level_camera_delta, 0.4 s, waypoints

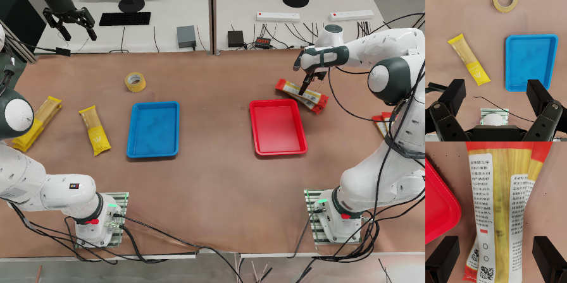R 476 989 805, -1 100 -1, 50 2 87, 83. L -509 591 730, -2 100 -1, 100 2 2, 83. Camera 1073, -2 90 44, 100 2 0

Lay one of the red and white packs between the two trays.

R504508504501499499500
